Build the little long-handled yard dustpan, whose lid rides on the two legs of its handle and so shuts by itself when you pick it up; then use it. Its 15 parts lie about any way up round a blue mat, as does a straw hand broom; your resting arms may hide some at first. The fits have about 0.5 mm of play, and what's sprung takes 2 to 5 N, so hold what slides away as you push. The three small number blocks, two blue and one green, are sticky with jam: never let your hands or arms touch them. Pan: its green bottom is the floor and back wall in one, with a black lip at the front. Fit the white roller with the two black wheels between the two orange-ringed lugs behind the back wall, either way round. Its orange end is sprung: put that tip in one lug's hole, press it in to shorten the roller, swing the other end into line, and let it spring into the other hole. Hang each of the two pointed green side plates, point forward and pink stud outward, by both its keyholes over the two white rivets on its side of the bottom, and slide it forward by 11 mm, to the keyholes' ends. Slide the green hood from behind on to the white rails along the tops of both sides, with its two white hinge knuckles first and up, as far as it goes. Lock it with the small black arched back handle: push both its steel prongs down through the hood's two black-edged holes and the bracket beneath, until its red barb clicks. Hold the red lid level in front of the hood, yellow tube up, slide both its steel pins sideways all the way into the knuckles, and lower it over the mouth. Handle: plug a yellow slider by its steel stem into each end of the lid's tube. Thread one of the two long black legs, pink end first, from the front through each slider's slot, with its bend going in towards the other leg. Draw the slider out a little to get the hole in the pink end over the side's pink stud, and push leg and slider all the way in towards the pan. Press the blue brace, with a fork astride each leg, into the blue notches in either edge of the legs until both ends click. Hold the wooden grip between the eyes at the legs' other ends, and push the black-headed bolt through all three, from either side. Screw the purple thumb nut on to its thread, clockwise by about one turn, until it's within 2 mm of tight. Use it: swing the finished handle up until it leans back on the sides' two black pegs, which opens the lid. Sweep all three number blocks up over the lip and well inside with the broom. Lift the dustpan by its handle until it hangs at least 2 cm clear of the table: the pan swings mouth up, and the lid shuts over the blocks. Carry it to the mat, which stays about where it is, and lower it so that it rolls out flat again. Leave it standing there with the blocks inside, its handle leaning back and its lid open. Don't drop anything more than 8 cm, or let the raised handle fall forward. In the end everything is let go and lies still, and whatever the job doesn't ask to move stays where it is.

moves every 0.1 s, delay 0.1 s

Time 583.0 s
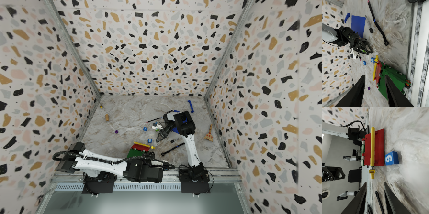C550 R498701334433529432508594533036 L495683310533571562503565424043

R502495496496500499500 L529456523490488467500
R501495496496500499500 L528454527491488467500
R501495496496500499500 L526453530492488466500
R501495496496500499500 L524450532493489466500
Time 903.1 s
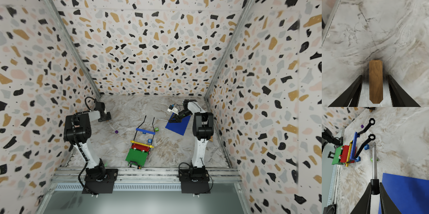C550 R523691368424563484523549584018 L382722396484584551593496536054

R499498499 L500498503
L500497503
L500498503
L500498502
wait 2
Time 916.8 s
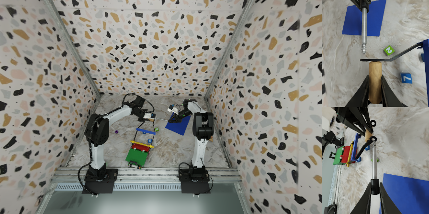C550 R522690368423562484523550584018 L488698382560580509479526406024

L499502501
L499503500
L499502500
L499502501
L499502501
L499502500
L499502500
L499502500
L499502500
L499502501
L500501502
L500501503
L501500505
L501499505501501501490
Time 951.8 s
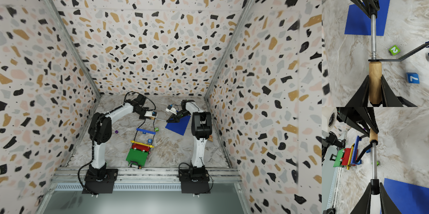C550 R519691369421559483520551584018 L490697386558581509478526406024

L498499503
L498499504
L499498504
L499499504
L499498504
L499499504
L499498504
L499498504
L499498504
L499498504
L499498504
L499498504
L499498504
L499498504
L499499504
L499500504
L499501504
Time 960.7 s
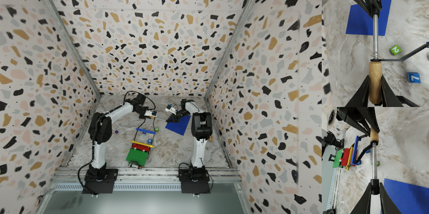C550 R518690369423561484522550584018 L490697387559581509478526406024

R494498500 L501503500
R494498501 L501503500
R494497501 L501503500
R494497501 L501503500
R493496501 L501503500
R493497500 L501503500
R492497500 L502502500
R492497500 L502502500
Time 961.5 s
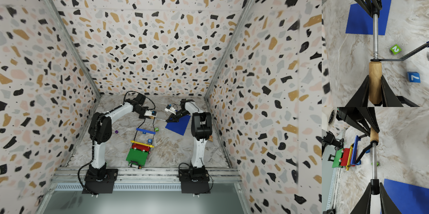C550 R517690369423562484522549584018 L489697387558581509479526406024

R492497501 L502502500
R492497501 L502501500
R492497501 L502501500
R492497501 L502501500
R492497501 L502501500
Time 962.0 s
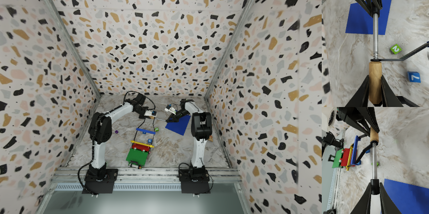C550 R517690369423562484522550584018 L489697387558581509479526406024

R493497501 L502501500
R494497500 L503501499
R494497500 L504501499
R494497500 L504501499
R494497500 L504501499
R494497500 L504501499
R494497500 L504501499
R494497500 L504501498
R494497500 L504501499
R494497500 L504501499
R494497500 L504501499
R497497499 L504501499
R499497499 L504501499
R501497498 L504501499
R504497498 L504501498
R503496497 L504501499
R503495497 L504501499
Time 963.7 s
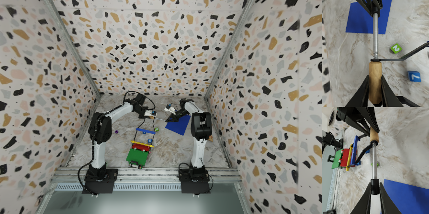C550 R517690369423562484523549584018 L488697388558581510479526406024

R503495497 L504501499
R503494496 L504501499
R503494496 L503501499
R503494496 L503501499
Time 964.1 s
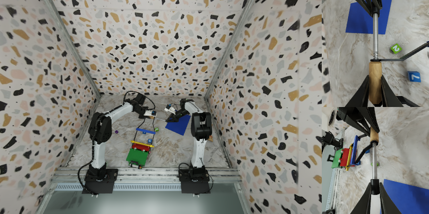C550 R517690369423562484522549585018 L489697388558581510479526406024

R501494496 L503501499
R500493497 L503501499
R498494497 L503501499
R497494497 L502501499
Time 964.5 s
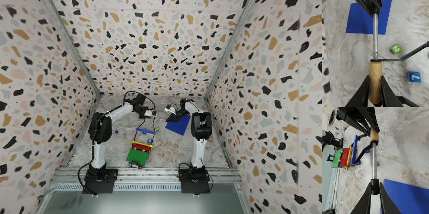C550 R517690369424563484522548585018 L489697388558581510479526406024

R496493497 L502501499
R495493498 L502501499
R494493498 L502501499
R493493498 L502501499
R492493498 L502501499
R490493499 L502501499
R491493499 L502501499
R491493499 L502500499
R491493499 L502500499
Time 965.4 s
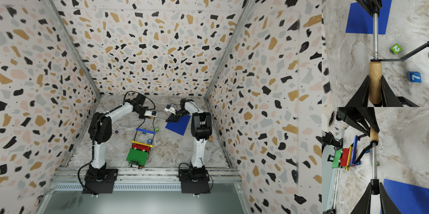C550 R517690369424563484523549584018 L489697388558581510479527406024

R491493499 L502500499
R491493499 L502500499
R491493499 L502500499
R491493499 L502500499
R491493499 L502500499
R491493499 L502500499
R491493499 L502500499
R491493499 L502500499
R491493499 L502500499
R491493499500500503490 L502501499
R492493499 L502500499
R494494498500500503490 L502500499
R495494498501499503490 L502500499
R496494498501499503490 L502500499
R497494497501499503490 L502500499
R499495497501499503490 L502500499
R500495497501499503490 L502500499
R501495496501499503490 L502500499
R501495496500499503490 L502500499
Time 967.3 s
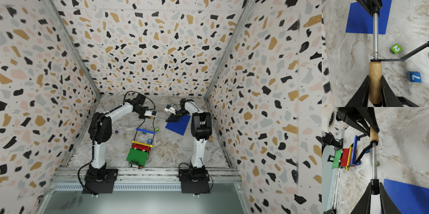C550 R517690369424563484523549584018 L489697388558581510479527406024

R501495496 L502500499
R500495496
R500495496
R500495496
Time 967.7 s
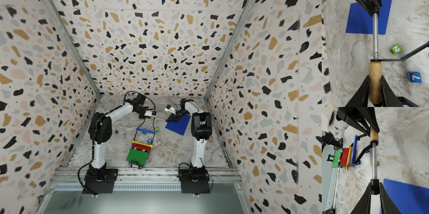C550 R517690369424563484522548585018 L489697388558581510479527406024

R500495496
R500495496
R500495496
R499495496
R499495496
R498496497
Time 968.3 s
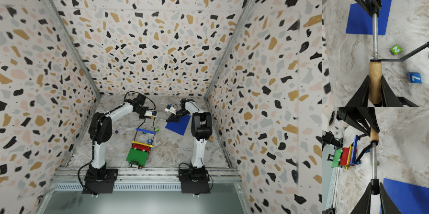C550 R518690369424563484522548585018 L489697387558581510478527406024

R498496497
R498495497
R498496498
R498496499
R498496500
R498496501
R498497501
R498498501
R498498501
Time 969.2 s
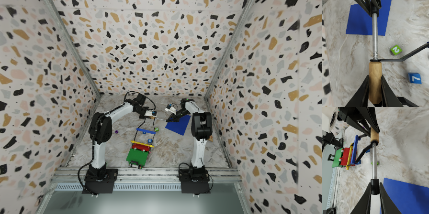C550 R518690369424563484522549585018 L490697387558581509478527406024

R498498502
R498498502
R498498502
R498499502
R497499502
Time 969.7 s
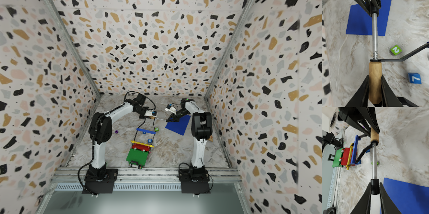C550 R518690369424563484522549584017 L490697387559580509478527406024

R497499502
R497499502
R497500502
R497500502
R497500502
R496500502
R495500502
R494500502
R493500502
R491500503
R490500503
R489500503
R488500503
R488500503
R489500503
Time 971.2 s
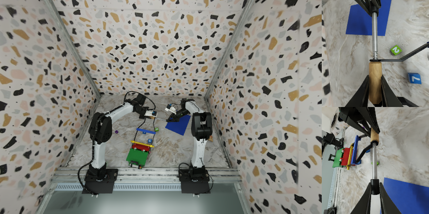C550 R518689369424563484522549584017 L490697387559580509478527406024

R489500503
R489500504
R489500504
R489500504
R489500503
R489500503
R489500503
R489500503
R489500503
R489500503
R489500503
R488500503
R487499504
R486500503
R485501503501500503490
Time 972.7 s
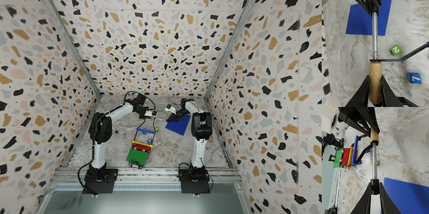C550 R518689369424563484523550584017 L490697387559580509478527406024

R485501504501500503490
R485502505502500503490
R485501505502499503490
R484500505502499503490
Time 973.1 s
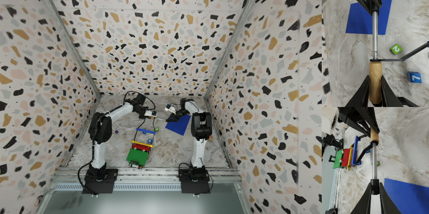C550 R517689369424563484524550583017 L489698388558581510479526406024

R484500505502499503490 L502500499
R483500504502499503490 L502500499
R483500505502499503490 L503499499
R482500505502499504490 L503499499
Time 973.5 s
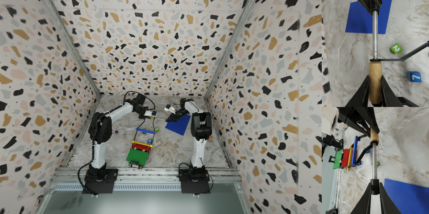C550 R517690369424563484524550583017 L488698388558581510479526406024

R483500505503499504490 L504499499
R484500505503499504490 L504499498
R484500505503499504490 L505499498
R484500505503499504490 L505499498
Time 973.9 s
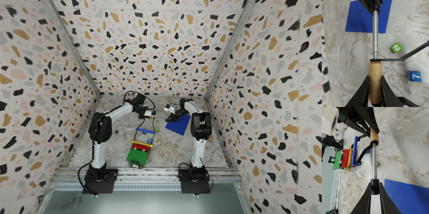C550 R516690370424563484524551583017 L488698388557581510479526406024

R484500505503498504490 L505499498
R485500504503498504490 L505498498
R485500504503498504490 L505498498
R485500504503498504490 L505498498
R485500504503498504490 L505499498
R485500504503498504490 L505498498
R485500504503498504490 L505499498
R485500504503498504490 L505498498
R485500504503498504490 L505498498
R490500503502499502490 L505498498
R495500502501500501490 L505498498
R498500500500500500490 L505498498
R499500500 L505498498
R501501501501499503490 L505498498
R503503502501498505490 L505498498
R504504502501497507490 L505498498
R502502502500498507490 L503497498
R500500501499499506490 L501496498500499501490
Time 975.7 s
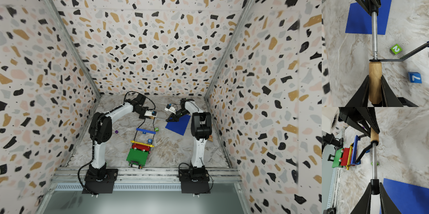C550 R518690370424562483521549585017 L489698387558581510479526406024

R499498500499500505490 L500495498
R498497499498501504490 L499495498499497501490
R497497499498501504490 L498495498
R497497499498501504490 L498495498
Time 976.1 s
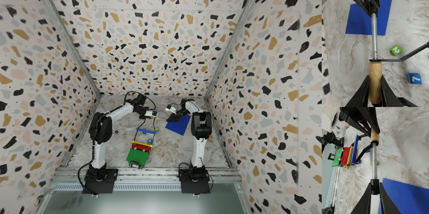C550 R519690370423562483520548585017 L490698387558581510479526406024

R497497499497501504490 L498495498
R497497499497501504490 L498495498
R497497499497501504490 L498495499
R497497499498501504490 L498495499
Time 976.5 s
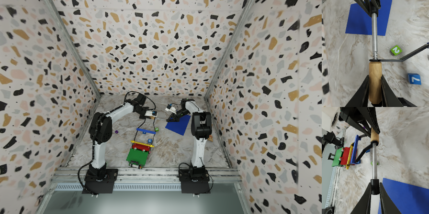C550 R519690370423562483520548585017 L490698387558581510480526406024

R497497499498501504490 L498495499
R497497499498501504490 L498495499
R497497499498501504490 L498495499
R497497499498501504490 L498495499
R497498499498501504490 L498495499
R496498500498501504490 L497496499
R496498500499500503490 L497496499
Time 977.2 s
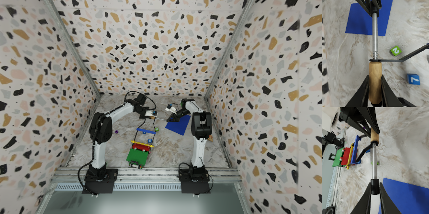C550 R519690370423561483520549585017 L490697387558581509481525405024

R496498500499500503490 L497496500
R497498500499500503490 L498496500
R497498500499500503490 L498496500
R497498500499500503490 L498496500
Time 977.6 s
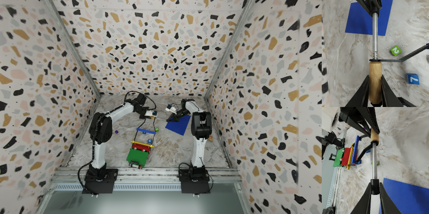C550 R519690370422561483520550585017 L490697387558581509481525405024

R497498500 L498496500
R497498500 L498496500
R497498500 L498497500
R497498500 L499497500
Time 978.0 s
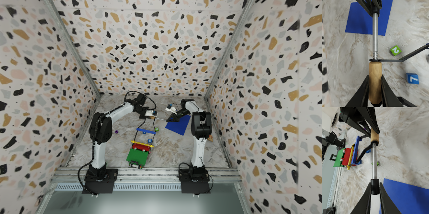C550 R519690369422560482519550584017 L490697387557581510481525405024

R498498500
R498499501
R498499501
R498499501
R498499501
R498499501
R498499501
R499499501
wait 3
